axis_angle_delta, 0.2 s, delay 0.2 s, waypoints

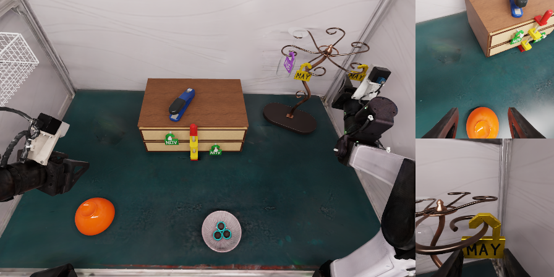R 502 -445 294, 95 -26 18, -27 -96 0, 44. L 249 294 237, 69 -28 -67, -38 -93 0, 56. Camera -20 -4 688, 61 -3 -79, 0 -100 3

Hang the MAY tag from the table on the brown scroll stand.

right position: 0.1 0.0 -0.1; rotation: 0.44 0.87 0.21 0.6; gripper: 5.8
left position: 0.0 0.0 0.0; rotation: 0.10 0.49 0.86 0.3; gripper: 5.6
